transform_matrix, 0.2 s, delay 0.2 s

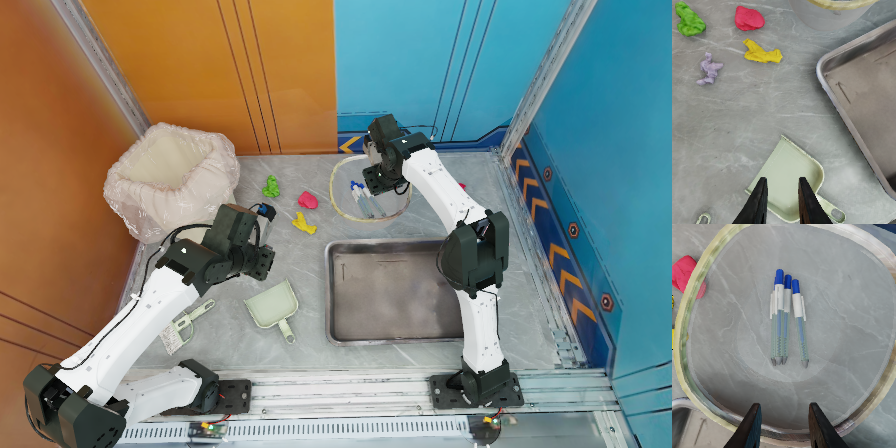R 479 -114 173, 38 14 -91, 35 -94 0, 33. L 263 157 208, 50 -26 -83, -46 -89 0, 22. Camera -120 -8 912, 55 1 -84, -2 -100 -2
right matrix: 0.854 0.354 0.380 0.479 0.325 -0.935 0.141 -0.114 0.405 0.003 -0.914 0.173; gripper: 0.033
left matrix: 0.734 -0.464 0.495 0.263 -0.384 -0.886 -0.261 0.157 0.560 0.002 -0.829 0.208; gripper: 0.022

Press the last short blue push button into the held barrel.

right matrix: 0.851 0.354 0.388 0.473 0.325 -0.935 0.140 -0.117 0.413 0.007 -0.911 0.183
left matrix: 0.735 -0.464 0.494 0.262 -0.384 -0.886 -0.261 0.157 0.559 0.002 -0.829 0.207
